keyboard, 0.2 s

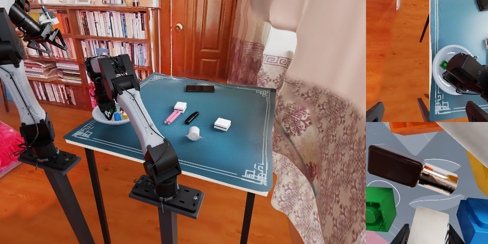R -343 498 838, -5 100 6, 52 8 -85, 43. L -509 212 874, 35 82 45, 92 -21 -33, 95. Camera 515, 0 54 84, 100 0 0

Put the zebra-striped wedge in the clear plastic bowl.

R> r5 z13
